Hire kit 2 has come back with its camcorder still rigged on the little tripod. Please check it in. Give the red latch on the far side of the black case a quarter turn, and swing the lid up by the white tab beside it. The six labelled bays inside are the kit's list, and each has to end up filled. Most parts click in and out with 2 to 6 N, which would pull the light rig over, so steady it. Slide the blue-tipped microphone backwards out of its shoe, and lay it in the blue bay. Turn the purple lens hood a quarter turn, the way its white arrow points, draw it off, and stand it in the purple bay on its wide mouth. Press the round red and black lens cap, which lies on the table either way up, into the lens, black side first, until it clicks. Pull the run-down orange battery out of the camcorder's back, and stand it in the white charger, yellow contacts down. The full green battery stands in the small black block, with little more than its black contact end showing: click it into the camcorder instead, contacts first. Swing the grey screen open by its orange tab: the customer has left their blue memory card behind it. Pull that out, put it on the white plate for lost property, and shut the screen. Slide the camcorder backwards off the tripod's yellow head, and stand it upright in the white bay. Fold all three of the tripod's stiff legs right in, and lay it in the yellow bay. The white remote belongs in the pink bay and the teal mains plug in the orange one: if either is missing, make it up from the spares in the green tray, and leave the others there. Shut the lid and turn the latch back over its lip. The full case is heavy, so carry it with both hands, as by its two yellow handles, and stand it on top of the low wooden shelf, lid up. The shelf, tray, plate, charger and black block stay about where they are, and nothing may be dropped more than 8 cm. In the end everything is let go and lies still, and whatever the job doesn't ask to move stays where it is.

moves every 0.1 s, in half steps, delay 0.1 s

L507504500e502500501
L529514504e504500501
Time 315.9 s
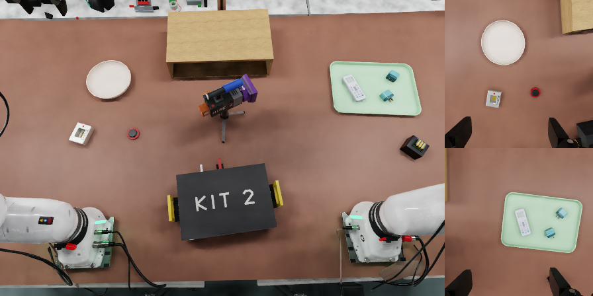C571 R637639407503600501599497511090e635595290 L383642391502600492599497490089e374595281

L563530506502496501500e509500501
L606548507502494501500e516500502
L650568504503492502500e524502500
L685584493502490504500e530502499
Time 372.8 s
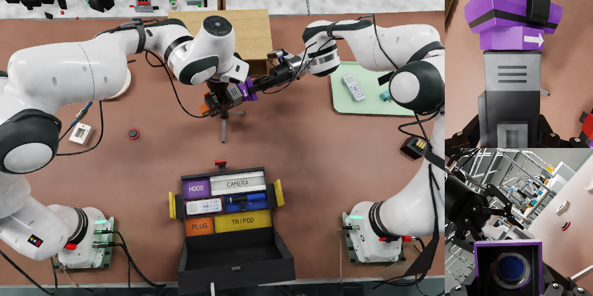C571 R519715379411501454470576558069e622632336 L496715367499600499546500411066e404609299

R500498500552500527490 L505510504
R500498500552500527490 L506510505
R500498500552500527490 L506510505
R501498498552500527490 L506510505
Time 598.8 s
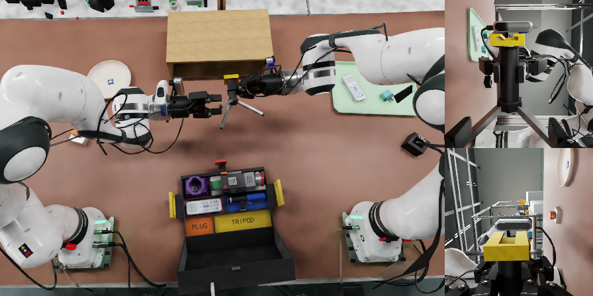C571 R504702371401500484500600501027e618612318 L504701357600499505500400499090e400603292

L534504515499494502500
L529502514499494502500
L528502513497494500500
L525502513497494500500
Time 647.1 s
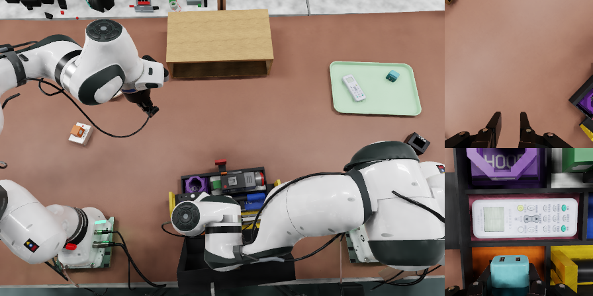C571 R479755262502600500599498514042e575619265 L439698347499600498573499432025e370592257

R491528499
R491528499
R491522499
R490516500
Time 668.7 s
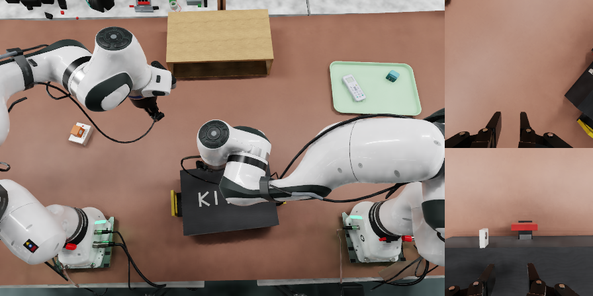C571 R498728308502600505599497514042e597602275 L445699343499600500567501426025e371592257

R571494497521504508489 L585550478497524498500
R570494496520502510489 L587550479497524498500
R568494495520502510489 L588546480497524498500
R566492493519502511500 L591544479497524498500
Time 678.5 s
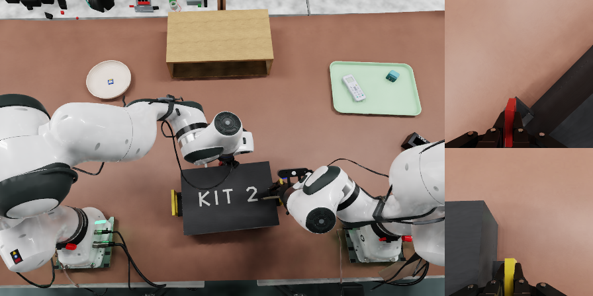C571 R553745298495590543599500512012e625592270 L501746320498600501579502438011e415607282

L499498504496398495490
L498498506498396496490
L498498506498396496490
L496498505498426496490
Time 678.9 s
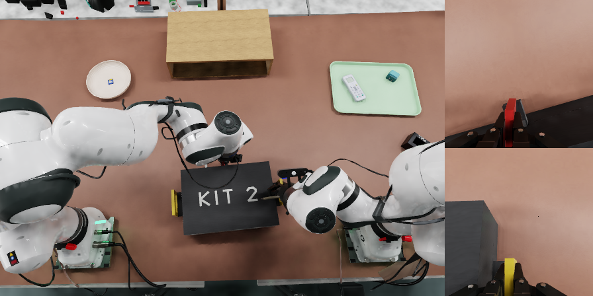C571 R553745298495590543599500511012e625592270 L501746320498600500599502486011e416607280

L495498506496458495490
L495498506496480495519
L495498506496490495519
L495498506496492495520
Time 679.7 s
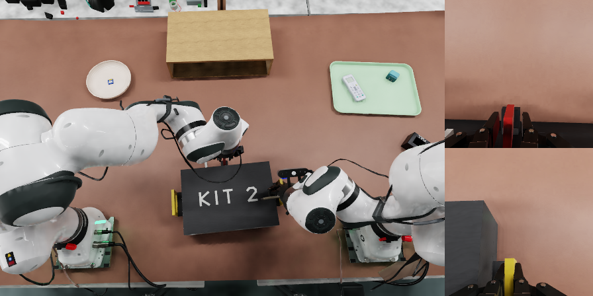C571 R553745298496590543599500511012e625592270 L502746322500600500599500512030e417608279

L491502489
L494500491
L496496495
L498494496
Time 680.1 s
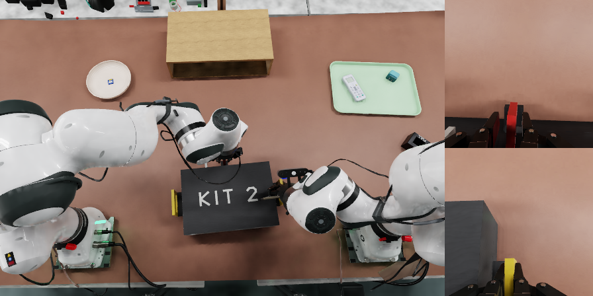C571 R553745298496590543599500511012e625592270 L501747321500600499599500512030e417608279

L498494499
L498494499
L498494499
L498494499
L498494499
L498496499
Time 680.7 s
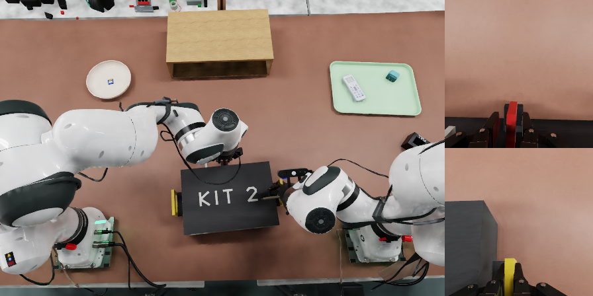C571 R553745298496590543599500511012e625592270 L501746321500600499599500511030e417607279

hold
hold
hold
hold
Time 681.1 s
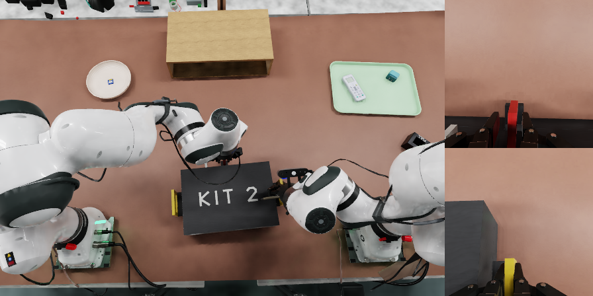C571 R553745298496590543599500511012e625592270 L501746321500600499599500511030e416607279

hold
L500478500
L500454500
L497428500
L494406498
L475408487506500502500
L456416476510500503500
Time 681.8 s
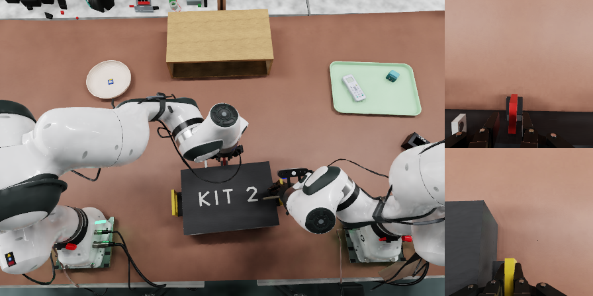C571 R553745298496590543599500511012e625592270 L501737320501600499599499511030e412604277

L440438464516500504500
L429452461518500506500
L426464459520498507500
L429468461521498505500
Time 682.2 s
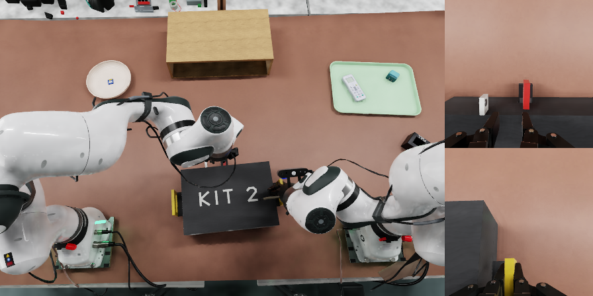C571 R553745298496590543599500511012e625592270 L495728314501600503600499510030e402598272

L432472461522498504500
L438474460520498502500
L440478457522498501500
L444480455522498501500
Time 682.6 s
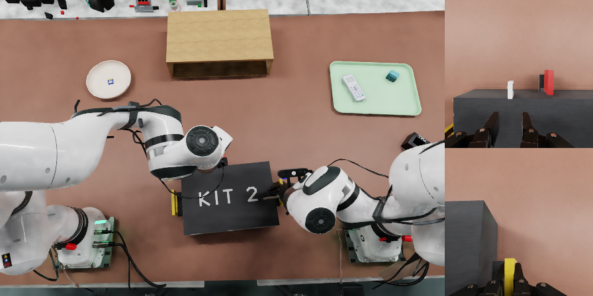C571 R553745298496590543599500511012e625592270 L485725307498599511600501510030e392594267

L447484454523498499500
L447486454523498499500
L448490455523498499500
L448492455521498498500
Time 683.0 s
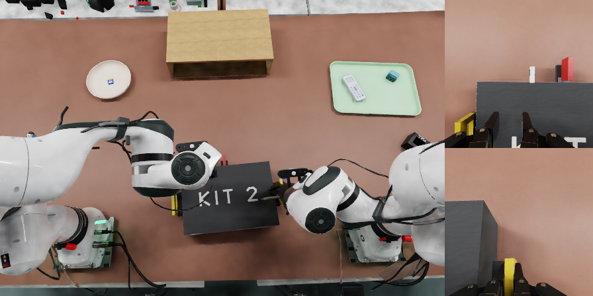C571 R553745298496590543599500511012e625592270 L477724298496598518599502510030e383592263

L449494458521500498500
L449496458521500498500
L449498461523500499500
L449500461524500498500
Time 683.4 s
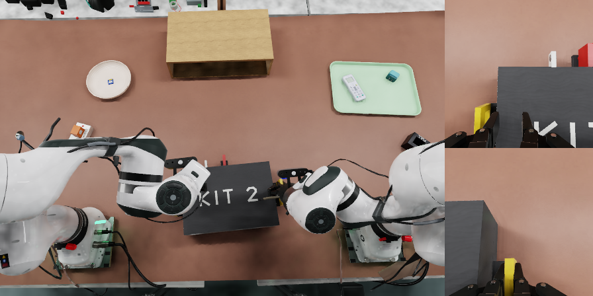C571 R553745298496590543599499511012e625592270 L469725290495597525599502510030e376592259

L465496477520500497500
L467496484518498498500
L473496490517498497500
L474496491517498497500
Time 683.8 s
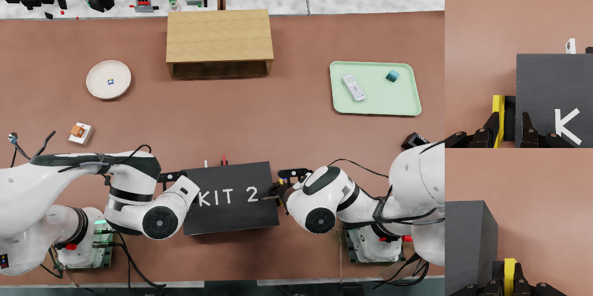C571 R553745298496590543599499511012e625592270 L462728284495595531599502510030e372592257

L484494496517500497500
L488492496515500496500
L490490500515500496500
L492490501515500496500
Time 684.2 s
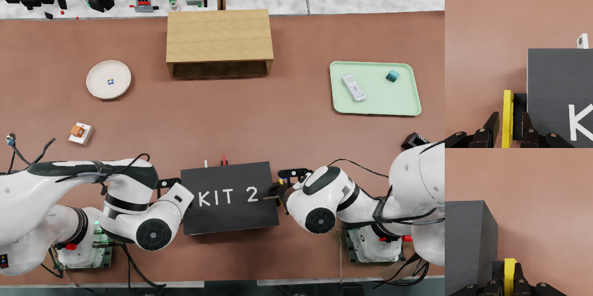C571 R553745298496590543599499511012e625592270 L458730281494594534599502511030e370592256

L492490501515500496500
L493490500514500495500
L494488501514502495500
L494488501514502495500
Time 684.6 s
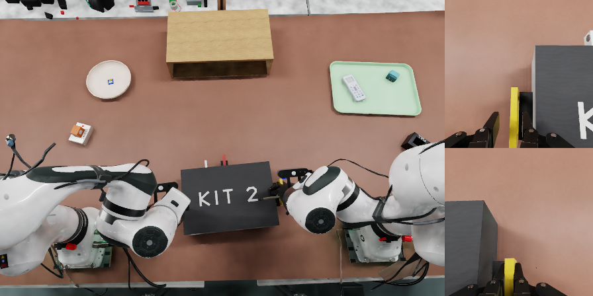C571 R553745298496590543599499511012e625592270 L455731280493593536599503511030e370592255

L500484503512502497500
L505484506511500495500
L510482510511500495500
L512480511511500495500
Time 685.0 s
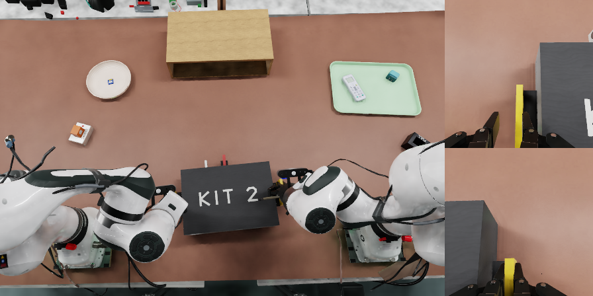C571 R553745298496590543599499511012e625592270 L454732278493593537599503511030e369592254

L512480511511500495500
L512480511511500495500
L511482508508500496500
L509486504505500496500
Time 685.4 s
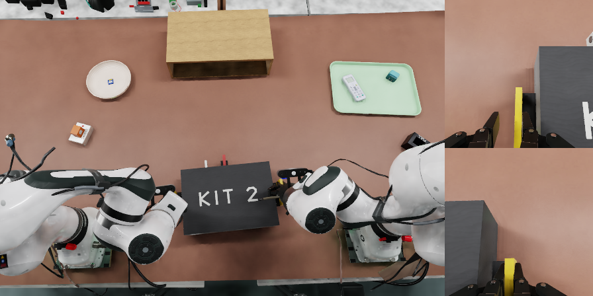C571 R553745298496590543599499511012e625592270 L454731279494592540599501511030e368592254

L508490503
L504496501
hold
hold
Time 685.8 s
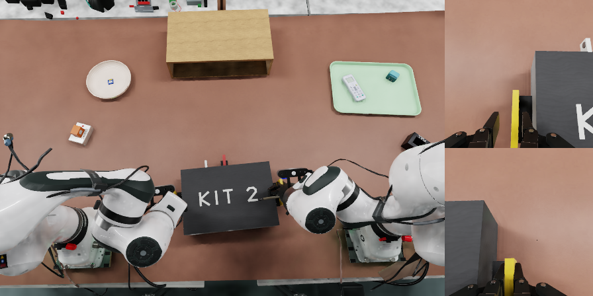C571 R553745298496590543599499511012e625592270 L455729280496591541599499511030e367592254

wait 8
L501522508
L502542518499502502500
L502554524
L502562524
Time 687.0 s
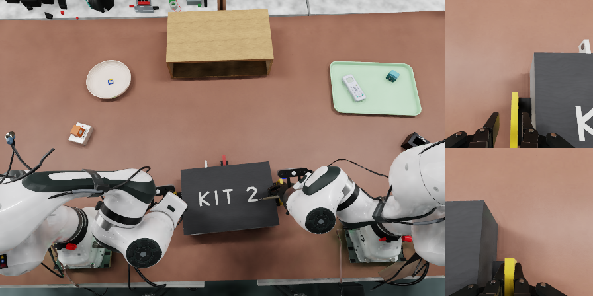C571 R553745298496590543599499512012e625592270 L455730281496590543599499510030e368592254

L500564524
L499558522
L500544517
L502538514
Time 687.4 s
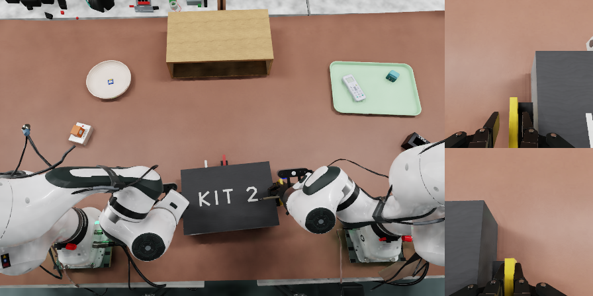C571 R553745298496590543599499512012e625592270 L455738284495590543600501510030e377592256

L505532514
L505528514
L506526512
L506526512
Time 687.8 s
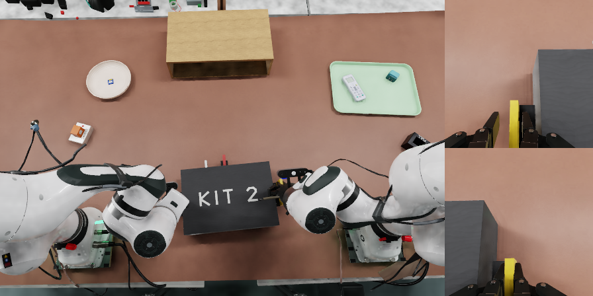C571 R553745298496590543599499512012e625592270 L454741285495590543600501510030e380592257

L506526512
L505528514
L505526511
L504522508
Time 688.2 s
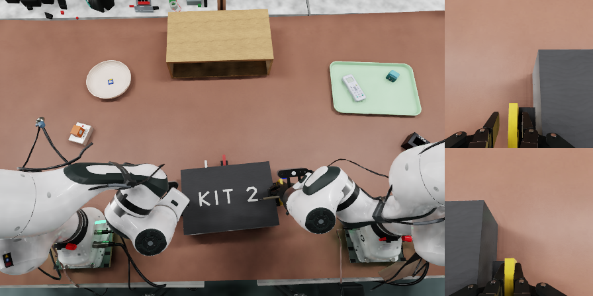C571 R553745298496590543599499512012e625592270 L454743286496590543600500509030e382592258

L505518506
L506514505
L506512505
L504510505
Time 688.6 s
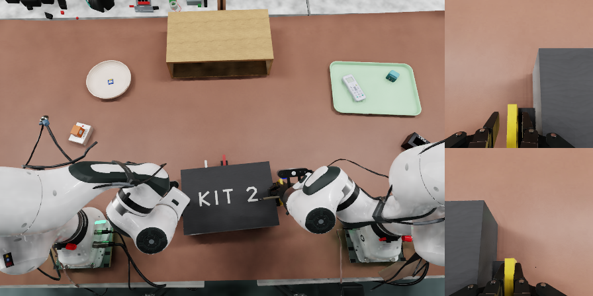C571 R553745298496590543599499512012e625592270 L455744287496590543600500510030e384592259

L502508504
L502504501498500499470
L500502500500502500470
L501498498500502500472
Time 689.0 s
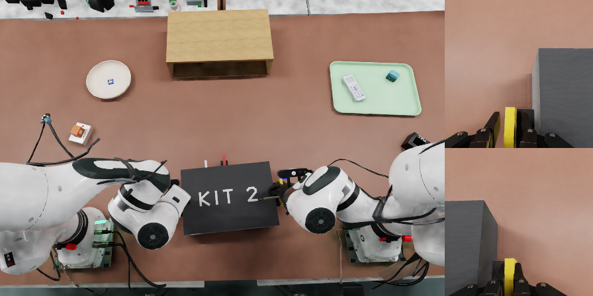C571 R553745298496590543599499512012e625592270 L455746287496591541599500510020e386593260

L498498499500502500487
L498498499500500500489
L498498499500500500489
L498498499500500500489
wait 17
R502486501 L497484500
R502474501 L499470502
